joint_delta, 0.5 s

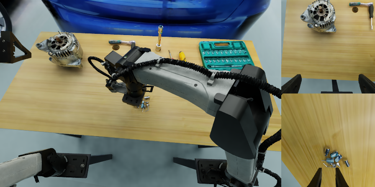R joints 53 126 105 -69 -1 -21, 254 32 70, -1 2 -100, 96 -28 -2, 24. L joints 13 78 98 -83 6 12, 279 357 316, 46 0 -89, -1 -100 -1, 94. Camera 57 -3 575, 41 3 -91, 4 -100 -2

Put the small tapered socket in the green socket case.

R508526498521506500499
